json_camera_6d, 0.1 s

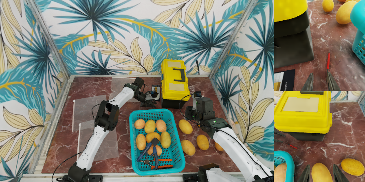R 299 102 840, 0 -17 99, 100 2 1, 38. L 121 93 1015, 83 48 29, -26 79 -55, 23. Camera 895, 2 -63 -78
{"right": {"position": [0.299, 0.102, 0.840], "rotation": [0.018, -0.985, -0.169, 1.000, 0.017, 0.005], "gripper": 0.038}, "left": {"position": [0.121, 0.093, 1.015], "rotation": [0.495, -0.376, -0.783, -0.263, 0.794, -0.548], "gripper": 0.023}}

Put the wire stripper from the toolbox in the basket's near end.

{"right": {"position": [0.299, 0.102, 0.840], "rotation": [0.017, -0.985, -0.169, 1.000, 0.016, 0.005], "gripper": 0.038}, "left": {"position": [0.131, 0.123, 1.024], "rotation": [0.499, -0.378, -0.780, -0.330, 0.749, -0.574], "gripper": 0.023}}
